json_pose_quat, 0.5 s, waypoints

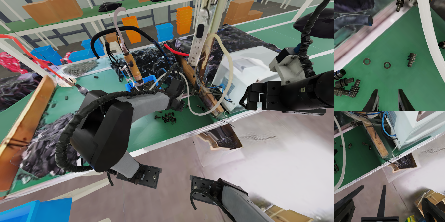R 270 -224 302, 46 -1 -89, 1 -100 2, 93. L 400 36 53, 49 -16 -86, -26 -97 3, 28. Camera 56 1 550, 50 17 -85, 19 -98 -8
{"right": {"position": [0.270, -0.224, 0.302], "rotation": [0.009, 0.971, 0.009, 0.238], "gripper": 0.093}, "left": {"position": [0.400, 0.036, 0.053], "rotation": [0.051, 0.956, -0.121, 0.261], "gripper": 0.028}}

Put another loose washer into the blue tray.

{"left": {"position": [0.419, 0.027, 0.040], "rotation": [0.025, 0.960, -0.100, 0.262], "gripper": 0.029}}
